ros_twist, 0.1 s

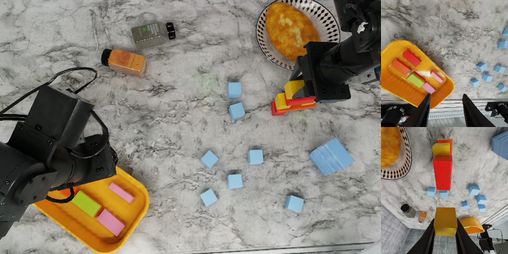R 367 -220 173, 4 29 -96, -100 -6 -6, 28. L 246 152 187, 19 -17 -97, 16 -97 20, 49. Camera 152 -3 749, 25 -1 -97, -6 -100 0

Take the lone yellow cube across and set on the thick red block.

right_twist: {linear: {x: 0.024, y: -0.065, z: -0.017}, angular: {x: -0.20, y: -0.10, z: -0.04}}
right_gripper: {position: 0.000}
left_twist: {linear: {x: -0.029, y: 0.049, z: -0.001}, angular: {x: 0.39, y: -0.01, z: 0.03}}
left_gripper: {position: 0.050}
